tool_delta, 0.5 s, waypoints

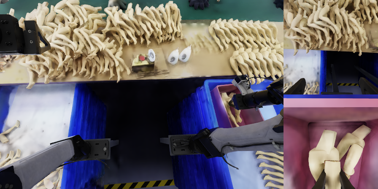R 457 582 157, -1 99 14, 99 -1 12, 20. L -287 267 219, -4 90 44, 100 0 8, 92. Camera 571, 2 95 32, 100 -2 0

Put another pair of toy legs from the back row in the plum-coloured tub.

R493495527501500500488 L500500500
